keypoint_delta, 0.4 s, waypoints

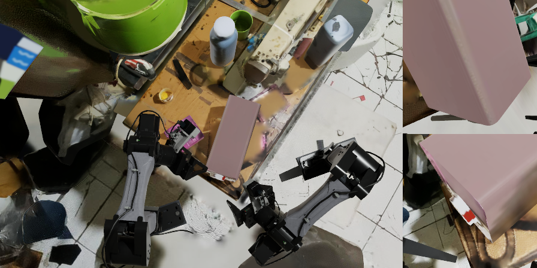R 124 1188 49, -55 58 61, 81 18 56, 92. L -16 1156 146, 78 62 -6, 49 -67 -55, 92. Camera 1301, 0 98 19, 100 0 0

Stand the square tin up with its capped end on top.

R501498501499494505498490507 L501499497503489497508497492
